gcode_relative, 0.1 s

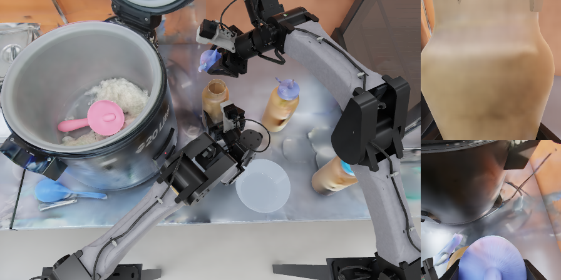R 518 37 284, 17 70 -69, 99 -12 12, 57. L 477 21 104, 92 40 -3, 40 -92 -1, 74. Camera 36 70 885, 40 -3 -92, -3 -100 2

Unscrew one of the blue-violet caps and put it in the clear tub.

T1 G91 G1 X0.0 Y0.0 Z0.0 A0.0 B0.0 C0.0 S16.8
T2 G91 G1 X0.0 Y0.0 Z0.0 A0.0 B0.0 C0.0 S32.7
